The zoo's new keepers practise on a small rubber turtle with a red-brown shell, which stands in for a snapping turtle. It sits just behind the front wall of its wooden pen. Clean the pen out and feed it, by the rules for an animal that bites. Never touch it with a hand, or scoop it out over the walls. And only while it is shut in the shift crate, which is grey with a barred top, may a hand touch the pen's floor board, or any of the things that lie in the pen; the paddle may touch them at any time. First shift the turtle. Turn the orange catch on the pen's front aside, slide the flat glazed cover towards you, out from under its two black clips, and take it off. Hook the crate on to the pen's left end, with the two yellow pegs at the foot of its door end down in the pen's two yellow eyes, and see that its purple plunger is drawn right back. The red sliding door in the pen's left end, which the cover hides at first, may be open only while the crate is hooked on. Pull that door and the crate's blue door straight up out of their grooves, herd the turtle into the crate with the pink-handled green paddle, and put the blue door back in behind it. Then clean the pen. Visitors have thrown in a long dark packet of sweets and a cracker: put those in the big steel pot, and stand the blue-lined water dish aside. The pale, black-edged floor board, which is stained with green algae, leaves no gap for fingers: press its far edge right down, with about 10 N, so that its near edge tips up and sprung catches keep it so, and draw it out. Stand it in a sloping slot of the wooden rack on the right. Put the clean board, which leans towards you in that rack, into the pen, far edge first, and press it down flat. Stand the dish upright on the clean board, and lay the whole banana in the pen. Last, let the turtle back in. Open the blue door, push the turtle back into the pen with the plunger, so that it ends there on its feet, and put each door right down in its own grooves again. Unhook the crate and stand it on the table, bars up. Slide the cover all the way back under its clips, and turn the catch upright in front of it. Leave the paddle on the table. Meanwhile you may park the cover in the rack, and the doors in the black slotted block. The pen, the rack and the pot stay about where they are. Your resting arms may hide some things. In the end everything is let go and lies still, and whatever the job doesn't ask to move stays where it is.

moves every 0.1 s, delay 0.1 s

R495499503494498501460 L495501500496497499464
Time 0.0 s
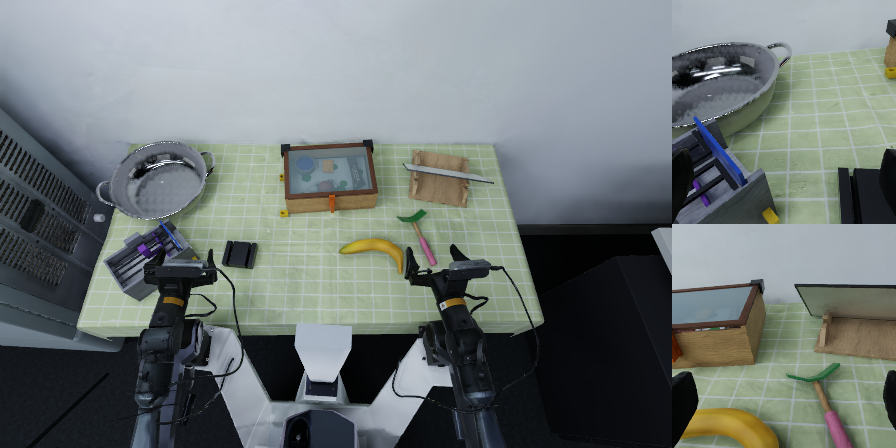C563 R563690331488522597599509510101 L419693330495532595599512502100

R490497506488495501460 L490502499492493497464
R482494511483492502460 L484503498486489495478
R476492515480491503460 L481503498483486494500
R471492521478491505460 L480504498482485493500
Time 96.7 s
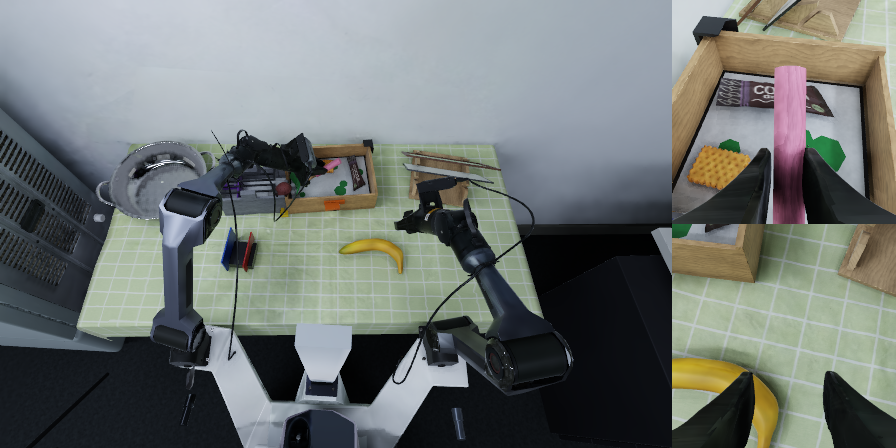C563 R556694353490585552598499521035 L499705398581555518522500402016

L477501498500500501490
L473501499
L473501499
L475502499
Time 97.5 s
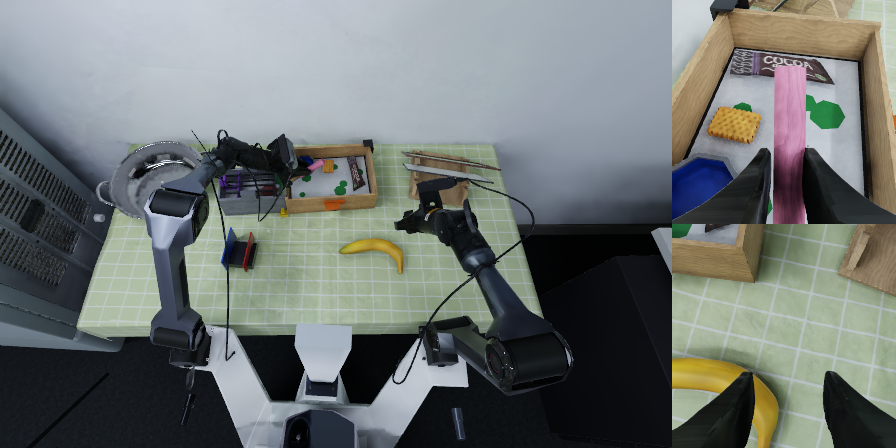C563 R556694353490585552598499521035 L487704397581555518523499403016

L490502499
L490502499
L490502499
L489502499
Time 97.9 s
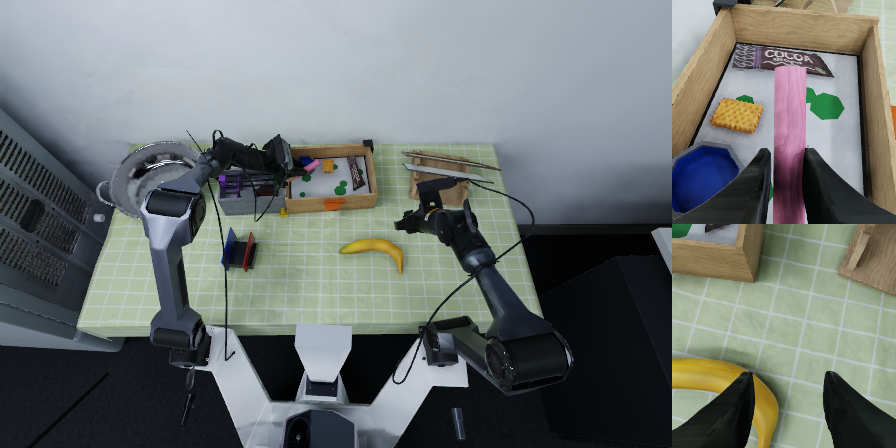C563 R556694353490585552598499521035 L484704397581555518522499403016

L489502499
L491502499
L494502499
L496502499
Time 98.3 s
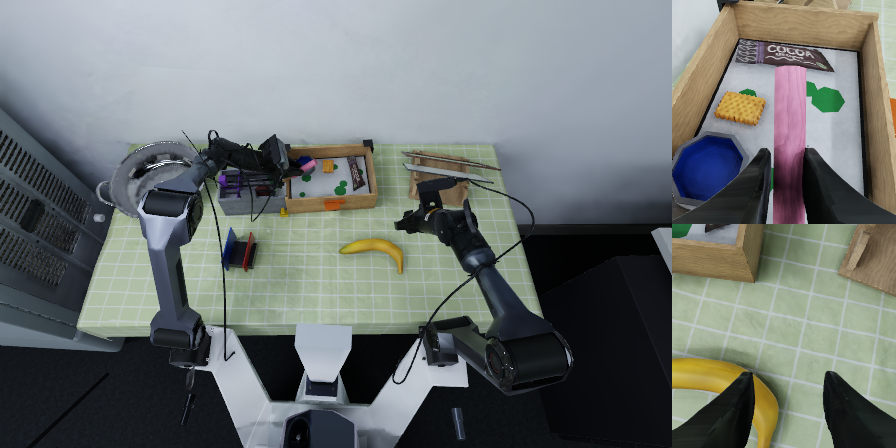C563 R556694353490585552598499521035 L482704397582555519523499403016

L497502499
L497502499
L498502500
L498502500
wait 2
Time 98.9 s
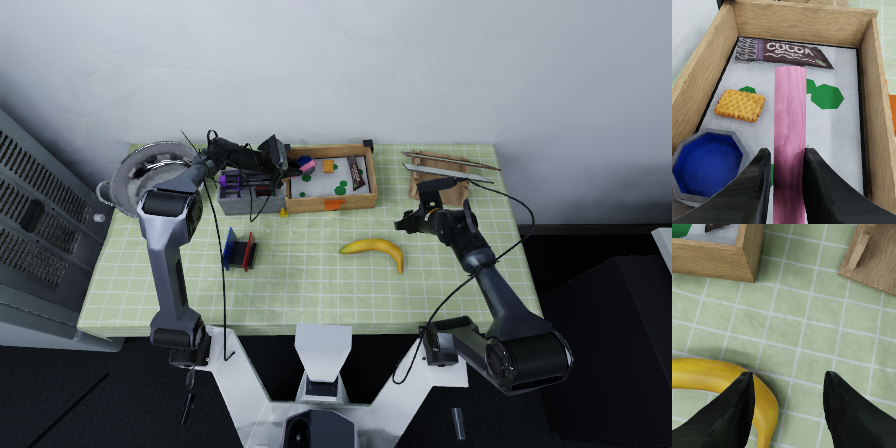C563 R556694353490585552598499521035 L481704397581555518522500403016

hold
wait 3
L513499501
L525499503
L535496504
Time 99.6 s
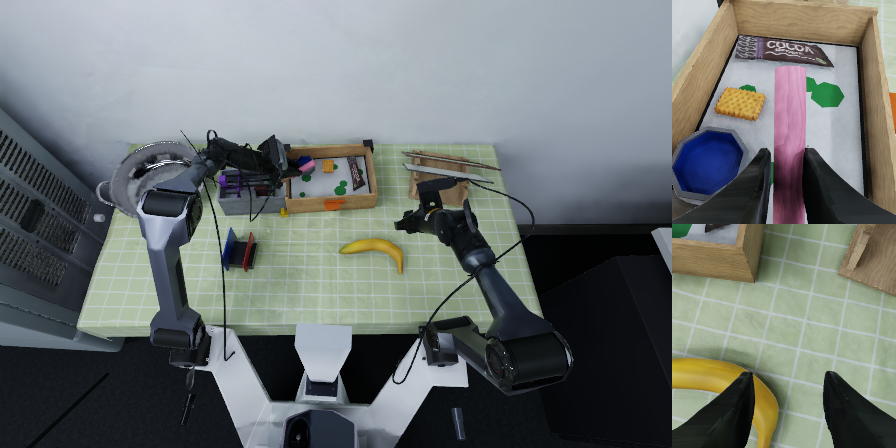C563 R556694353490585552598499521035 L483704397581555518522500402016

L540496505
L536492505
L530487505
L526476505
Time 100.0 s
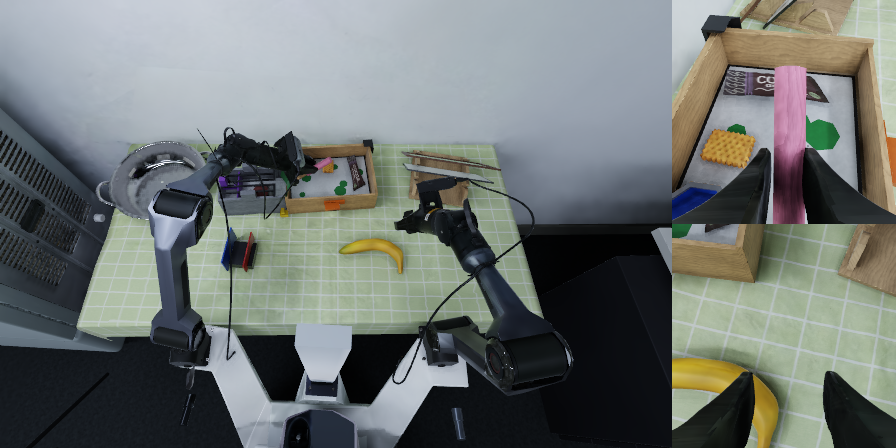C563 R556694353490585552598499521035 L495700397581555518521501402016

L525467504
L523465503
L522465501
L515476499
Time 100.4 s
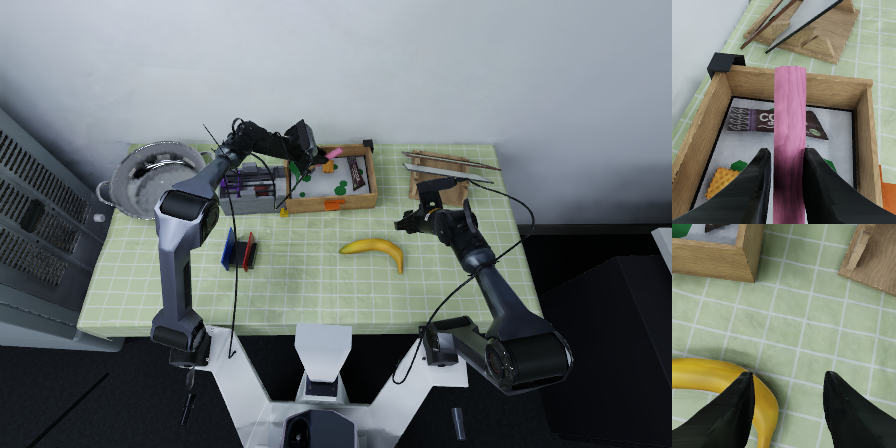C563 R556694353490585552598499521035 L501690399581556519522501403016

L509486499
L505494499
L504496499
L504496500
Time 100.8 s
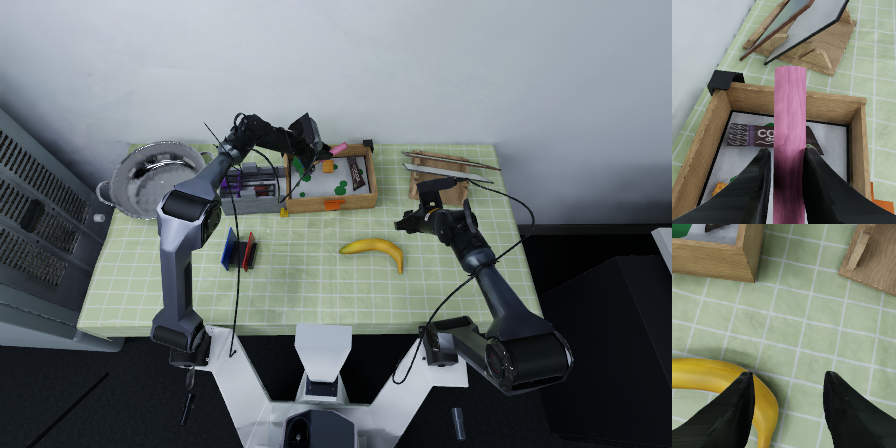C563 R556694353490585552598499521035 L503688399581556518522500403016

L504496500
L504496500
L503498500
L502499500
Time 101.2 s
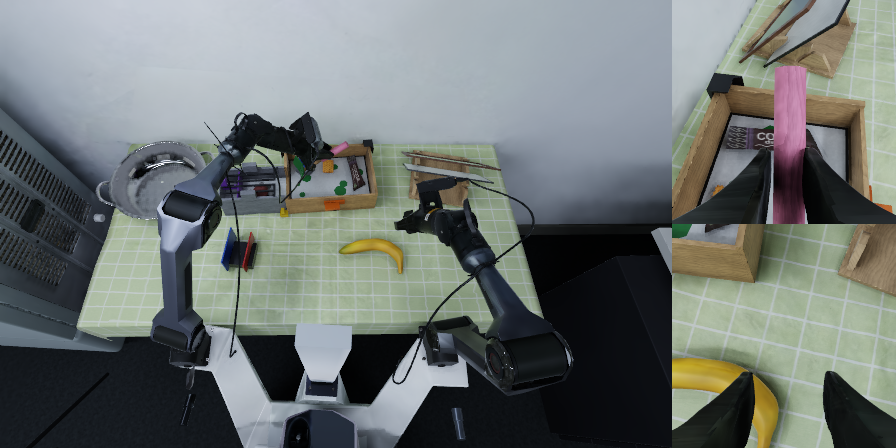C563 R556694353490585552598499521035 L504687399581556518522500402016

hold
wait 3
L505498487
L510497472
L509497475
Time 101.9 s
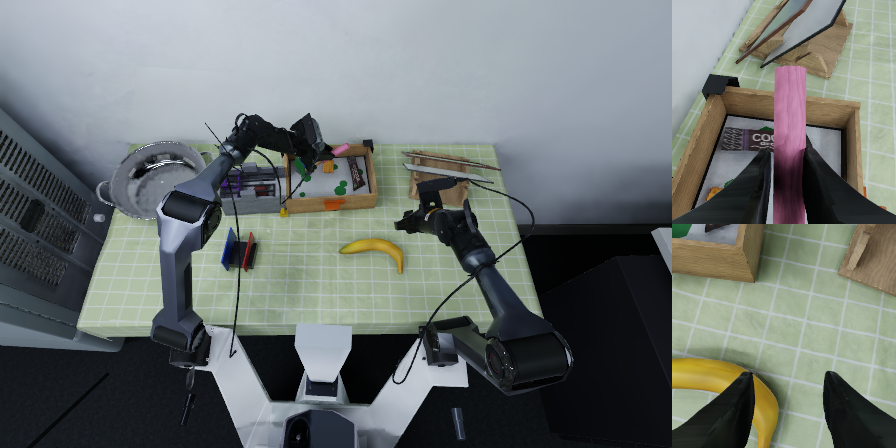C563 R556694353490585552598499521035 L505687395580557518522499402016

L511497472
L510499468500500500490
L510500462
L508505459499501503490
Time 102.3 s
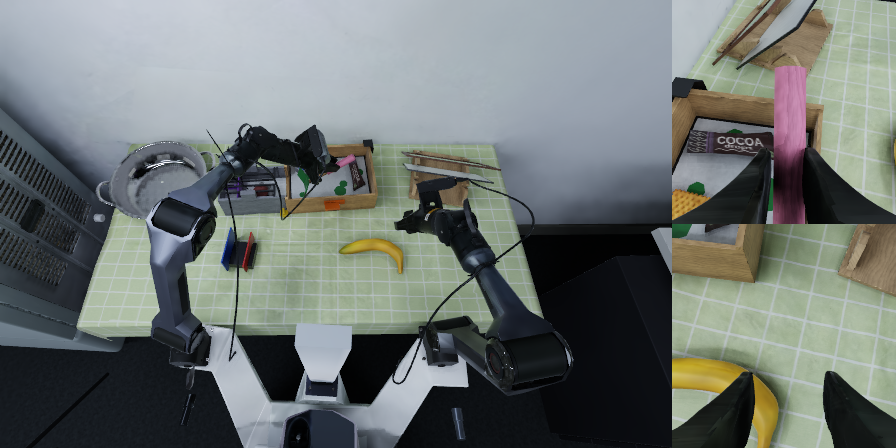C563 R556694353490585552598499521035 L508686384580557517521499402016

L503511459499502506490
L499515460499503508490
L492523463499504512490
L487528466499505514490
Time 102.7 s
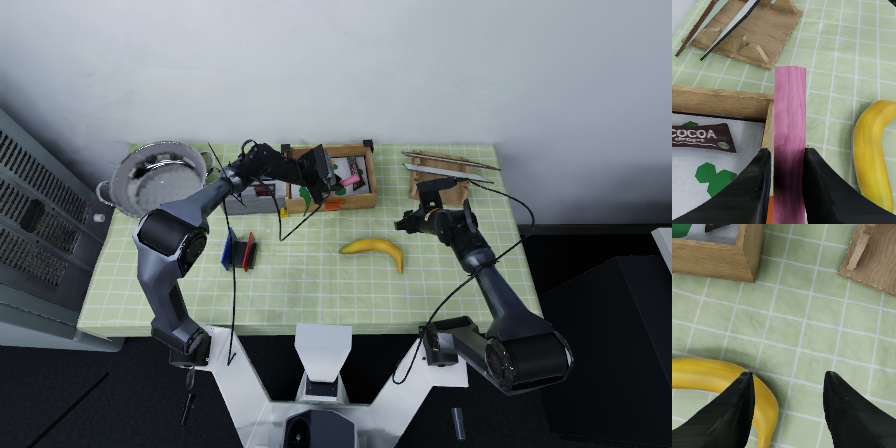C563 R556694353490585552598499521035 L509688370576563513517500401016

L484531469498505515490
L482533470498505515490
L481533471498505516490
L481532472499505515490
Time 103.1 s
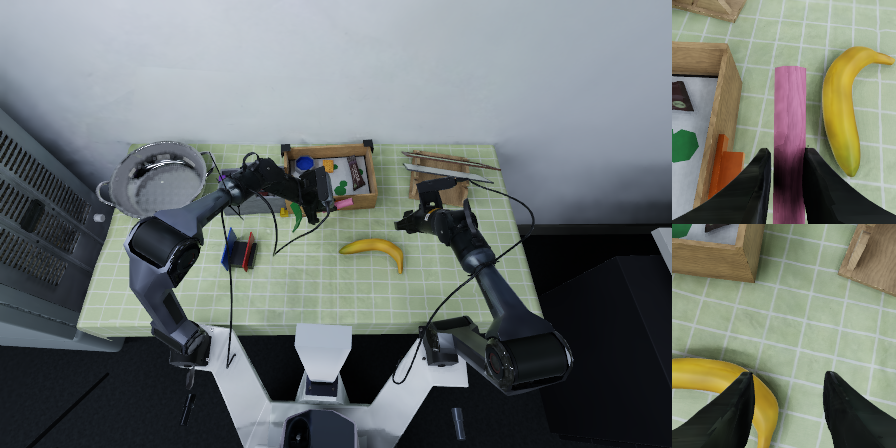C563 R556694353490585552598499521035 L504697359566575507510501401016

L481532472499505515490
L480532472499506516490
L481531473499505515490
L481532473498505515490
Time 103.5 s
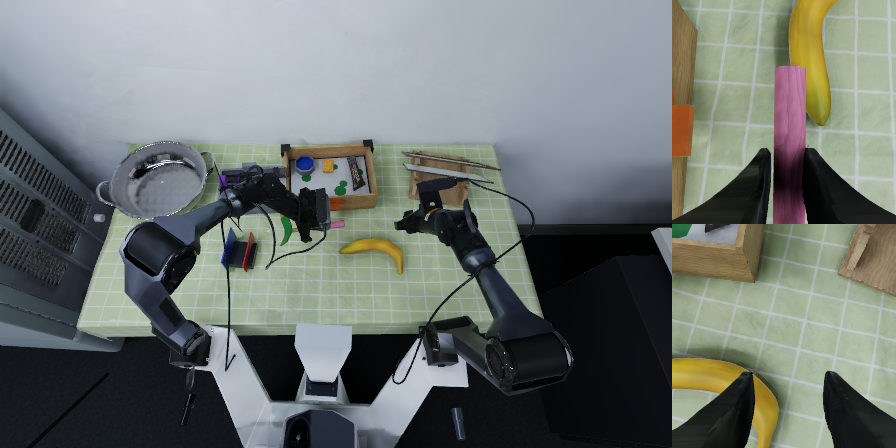C563 R556694353490585552598499521035 L498706350553585502503501400016

L481534473498505515490
L485526480499504512490
L488528486500503509490
L491529491500502506490
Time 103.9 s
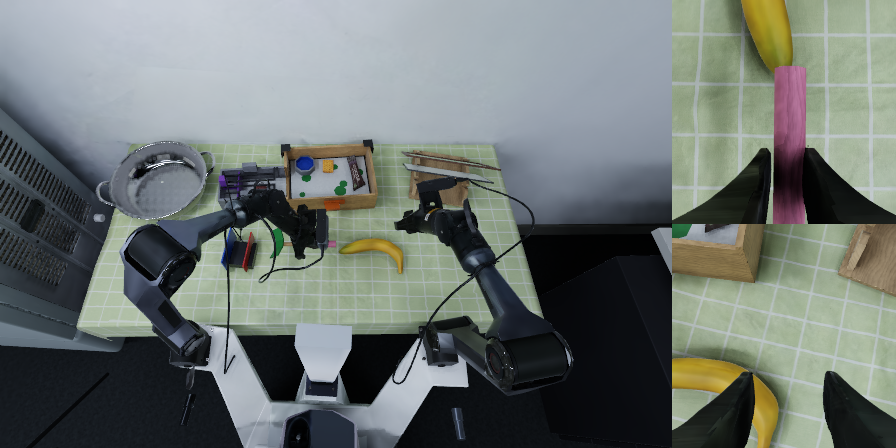C563 R556694353490585552598499521035 L494714342542591498498499400016

L493529493500501505490
L494529495500501504490
L496528496499501503490
L497525498
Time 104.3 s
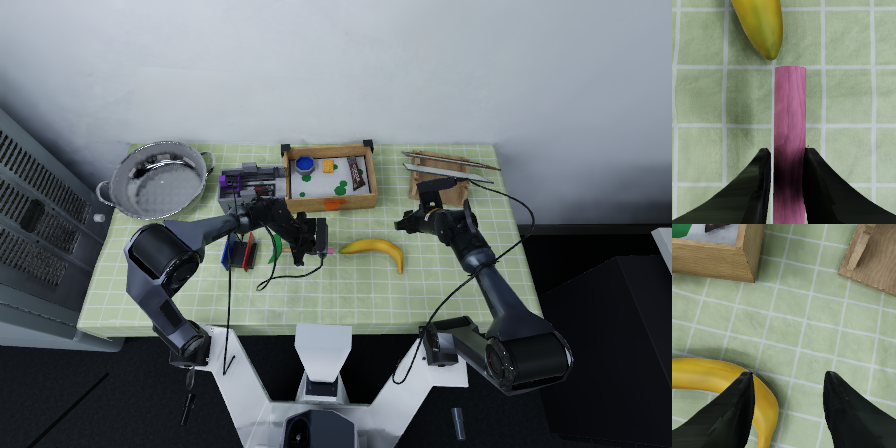C563 R556694353490585552598499521035 L492721341539592500498501400016

L498522498
L498520497
L498517497
L497516497
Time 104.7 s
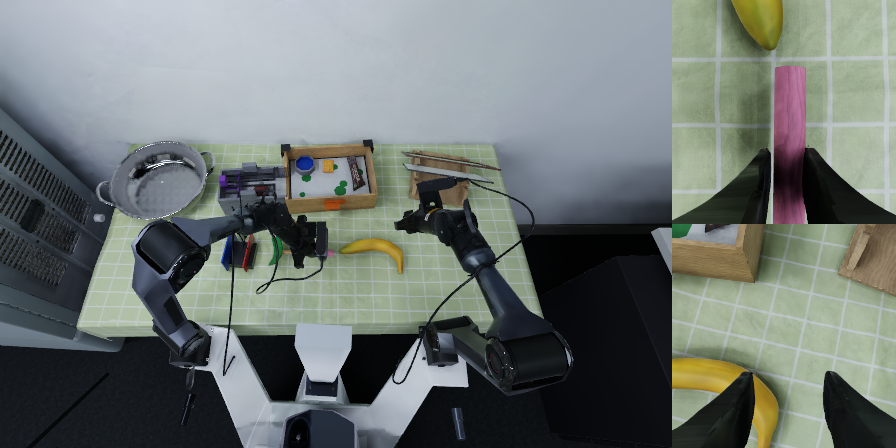C563 R556694353490585552598499521035 L492725341539592500498501400016

L497516497
L497518496
L497516496
L497513496
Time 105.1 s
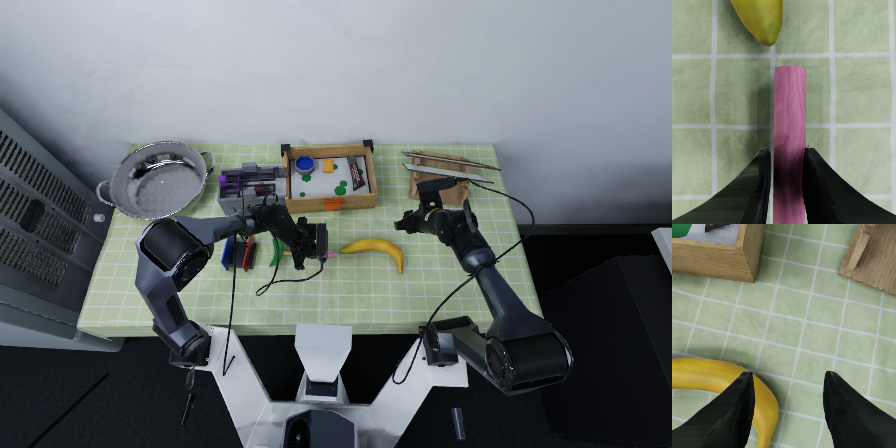C563 R556694353490585552598499521035 L492727341539592500497501400016

L497510496
L497509496
L498508497
L498505498
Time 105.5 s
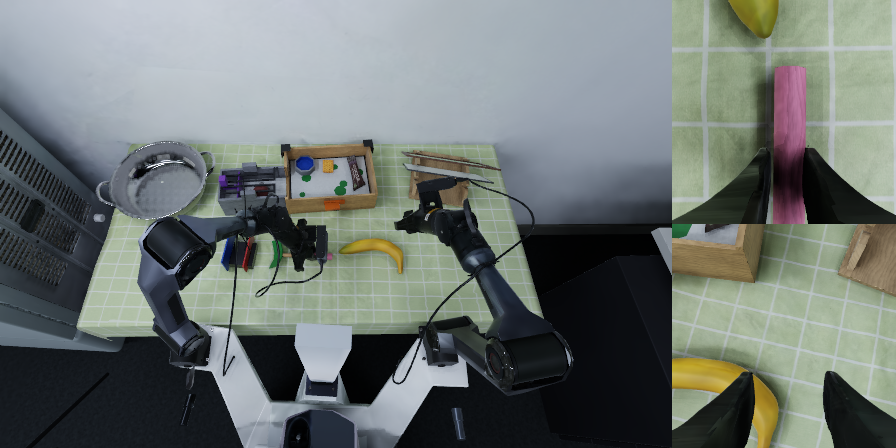C563 R556694353490585552598499521035 L492729341538593498497499400016

L499502499
hold
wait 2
L500499500500500500520
L500499500500500500520
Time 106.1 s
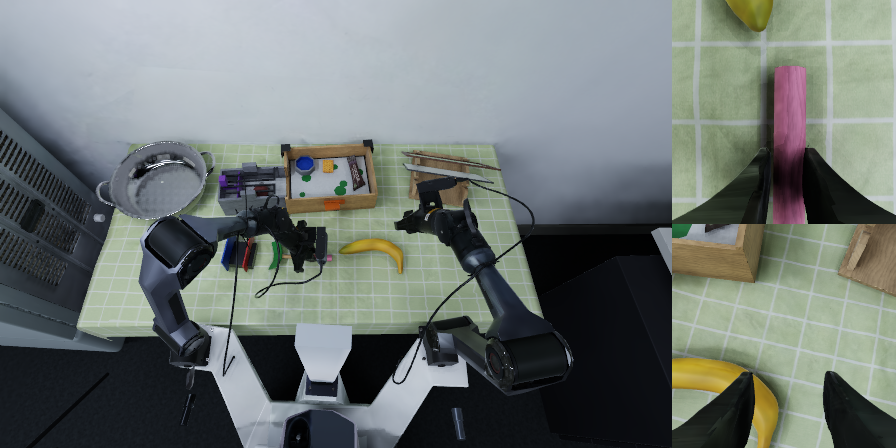C563 R556694353490585552598499521035 L492730340538593498497499400019

L500499500500500500516
L500498500
L500484500
L500469500
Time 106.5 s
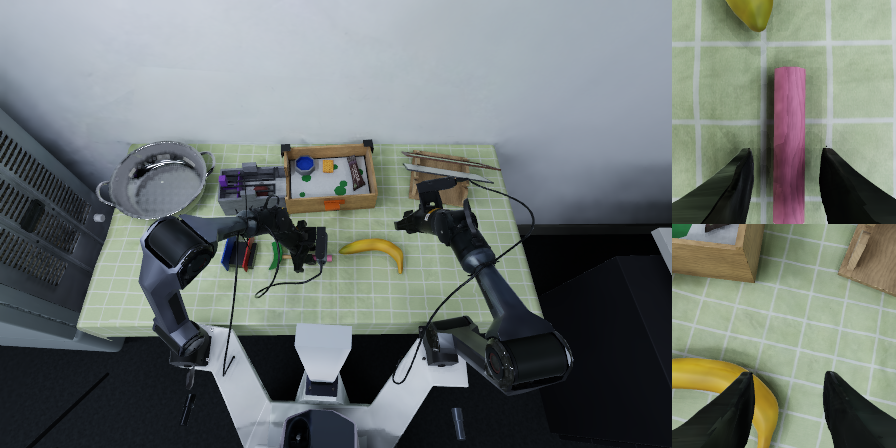C563 R556694353490585552598499521036 L491729340538593498498499400035

L499461501
L497459500501499500500
L491463500501495500500
L486467501501491500500
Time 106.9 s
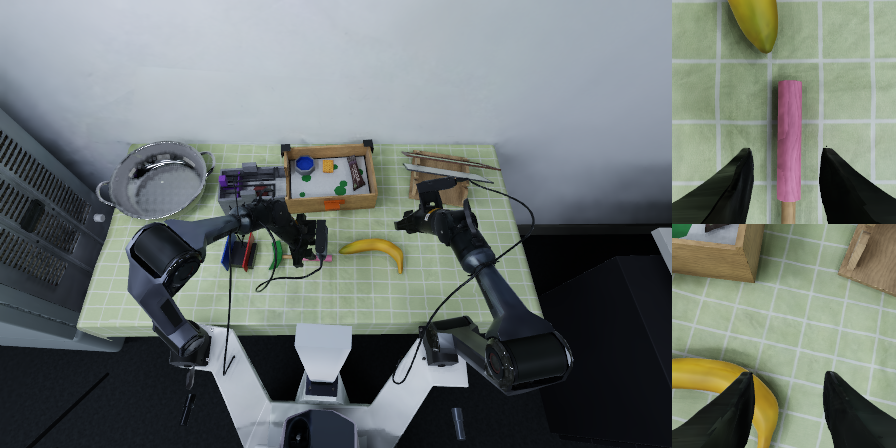C563 R556694353490585552598499521036 L491718340538592499499500400035

L477476503501485499490
L470484504501479499490
L464492503500476499494
L463494504501474499500
